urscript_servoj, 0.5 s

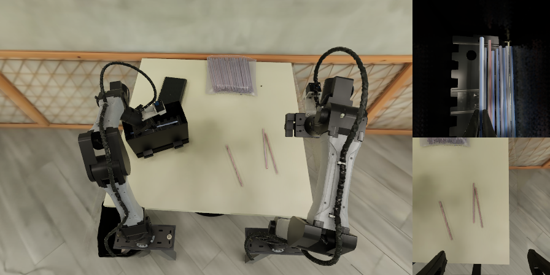R joints -12 76 98 -84 -7 -11, 274 -268 318, 49 1 -87, 1 -100 -1, 93. L joints 13 111 89 -62 31 81, 395 233 118, 20 -49 -85, -93 -35 -2, 6. Camera -138 -5 952, 50 3 -86, 3 -100 -1
servoj([-0.2168, 1.3302, 1.7165, -1.4574, -0.1183, -0.1881]) # right
rq_move(0) # right
servoj([0.2335, 1.9343, 1.5468, -1.0816, 0.5468, 1.4186]) # left
rq_move(239) # left

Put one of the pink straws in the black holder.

servoj([0.2354, 1.9780, 1.5479, -1.0859, 0.5683, 1.4293]) # left
rq_move(208) # left
